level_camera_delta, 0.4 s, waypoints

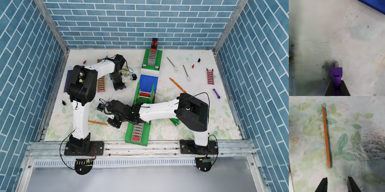R -169 810 316, -64 74 20, 32 2 95, 30. L -131 871 556, 13 99 4, 24 0 -97, 9. Camera 890, 2 87 49, 100 -2 0

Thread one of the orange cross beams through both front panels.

R484509489503488507501 L500500500500500500491
